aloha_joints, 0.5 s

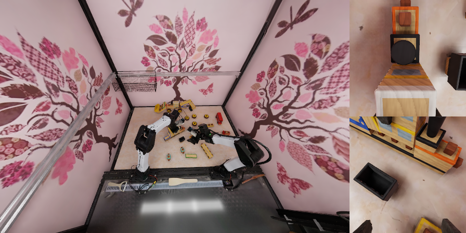R joints 28 87 38 -1 -22 -24, 288 -81 59, 36 61 -71, 86 -50 1, 74. L joints -32 112 90 -54 7 27, 347 55 87, 13 -22 -97, -87 -49 -1, 31. Camera -140 80 871, 64 -3 -77, -4 -100 0
[-0.567, 1.958, 1.579, -0.950, 0.118, 0.465, 0.34, 0.491, 1.518, 0.660, -0.010, -0.376, -0.415, 0.80]

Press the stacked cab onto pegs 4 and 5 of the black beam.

[-0.551, 1.936, 1.542, -0.912, 0.136, 0.481, 0.00, 0.491, 1.518, 0.660, -0.010, -0.376, -0.415, 0.80]
